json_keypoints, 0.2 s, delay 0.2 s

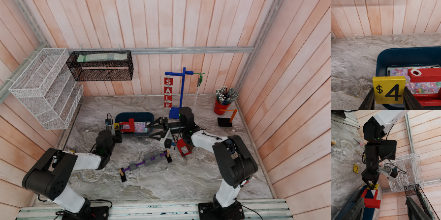R 304 8 229, -9 99 -7, 30 9 95, 60. L 407 216 111, 94 -2 -33, -2 -100 -1, 39. Camera -114 -51 893, 64 -2 -77, -3 -100 0
{"right": {"points": [315.5, -111.4, 237.7, 292.7, 4.1, 191.4, 316.3, 11.5, 267.4]}, "left": {"points": [293.8, 217.6, 150.8, 406.4, 186.0, 110.7, 407.5, 245.1, 111.0]}}

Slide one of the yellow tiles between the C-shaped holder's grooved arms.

{"right": {"points": [315.6, -111.4, 237.6, 292.7, 4.1, 191.2, 316.4, 11.6, 267.3]}, "left": {"points": [293.9, 217.0, 151.2, 407.7, 189.6, 113.5, 407.8, 243.8, 113.2]}}
